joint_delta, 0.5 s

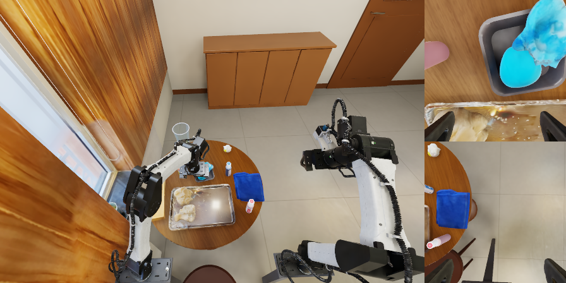R joints -12 77 97 -84 -7 -12, 272 -351 311, 46 2 -89, 3 -100 -1, 94. L joints -28 120 97 -62 -3 -28, 375 115 76, 10 0 -99, 0 -100 0, 91. Camera -100 26 871, 66 0 -75, -3 -100 -3

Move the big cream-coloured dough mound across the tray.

L528381372471514287503
